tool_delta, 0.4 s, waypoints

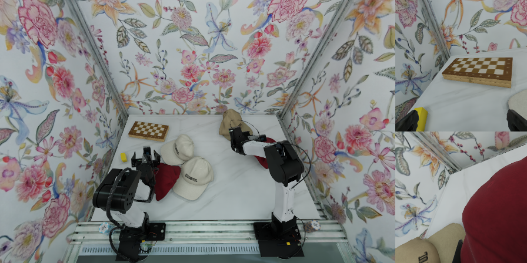R 335 779 609, 71 34 62, 29 66 -69, 4. L -280 753 478, -31 10 95, 92 26 28, 94. Camera 877, 0 77 64, 100 0 0

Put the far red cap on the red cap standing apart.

R502501500500502500496 L500500500
